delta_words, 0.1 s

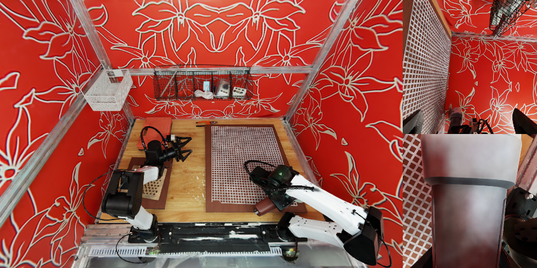R 333 744 248, 37 92 9, 43 -9 -90, 55. L -68 680 500, 87 7 49, 3 -100 8, 94. Camera 872, -1 76 65, 100 1 0

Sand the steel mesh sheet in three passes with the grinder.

R right 1 down 31 away 4 tipaway 2 ccw 2 tipright 2 close 41 L right 0 open 1
